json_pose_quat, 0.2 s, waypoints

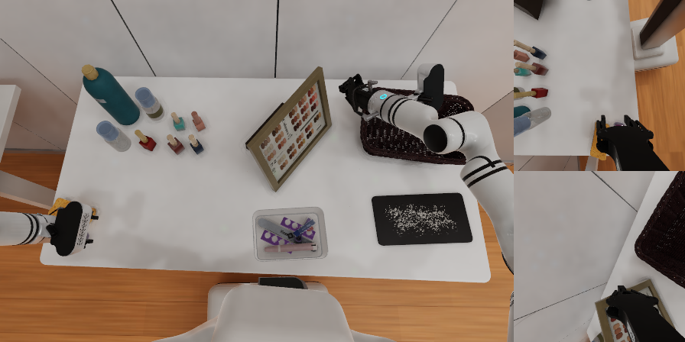R 588 -182 170, 68 36 -64, -57 -30 -77, 0. L 229 449 93, 12 -2 -99, -99 11 -12, 52. Camera 145 4 850, 31 4 -95, 3 -100 -3
{"right": {"position": [0.588, -0.182, 0.170], "rotation": [0.363, -0.774, 0.469, -0.220], "gripper": 0.000}, "left": {"position": [0.229, 0.449, 0.093], "rotation": [0.039, -0.666, 0.743, -0.049], "gripper": 0.052}}

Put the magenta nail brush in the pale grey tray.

{"right": {"position": [0.588, -0.182, 0.171]}, "left": {"position": [0.222, 0.511, 0.091], "rotation": [0.042, -0.660, 0.748, -0.050], "gripper": 0.053}}
